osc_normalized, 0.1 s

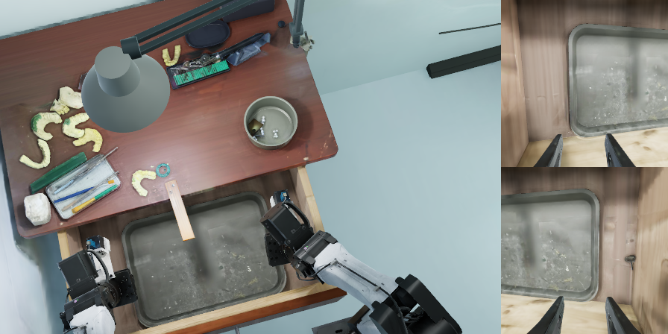R 233 -110 11, 32 15 -94, -3 -99 -17, 42. L 240 241 12, 30 -17 -94, -3 -98 17, 42. Camera 9 19 1354, 29 -8 -95, -27 -96 0

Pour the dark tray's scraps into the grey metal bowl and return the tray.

done
